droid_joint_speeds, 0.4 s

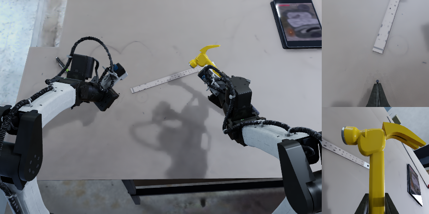R joints 15 103 47 32 10 -44, 474 -200 111, 91 6 -41, 35 -64 68, 22. L joints -11 115 74 -21 24 32, 440 147 40, 33 -48 -81, -76 -64 7, 0. Camera -4 4 874, 44 -1 -90, 0 -100 2

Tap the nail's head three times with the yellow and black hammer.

[-0.33, -0.05, 0.07, -0.31, -0.24, 0.15, 1.00, -0.02, 0.05, 0.22, -0.42, -0.19, 0.08, 1.00]
